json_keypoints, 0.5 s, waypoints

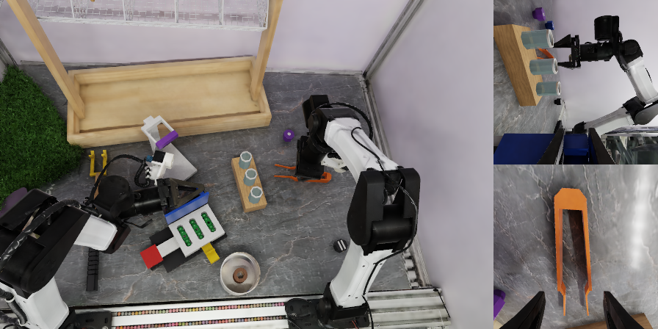R 375 -282 49, 0 0 -100, -98 19 0, 58. L 285 9 127, 22 -98 -2, -8 -4 100, 20. Camera 5 -6 865, 42 -13 -90, -6 -99 11
{"right": {"points": [375.1, -283.0, 168.5, 413.5, -289.7, 48.5, 336.9, -275.1, 48.5]}, "left": {"points": [259.0, 125.8, 129.8, 283.4, 7.8, 146.8, 286.5, 9.5, 106.9]}}

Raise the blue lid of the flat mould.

{"right": {"points": [375.2, -282.9, 168.4, 413.6, -289.6, 48.4, 336.5, -275.0, 48.5]}, "left": {"points": [262.6, 128.2, 129.2, 285.7, 10.2, 143.9, 287.1, 11.1, 110.1]}}
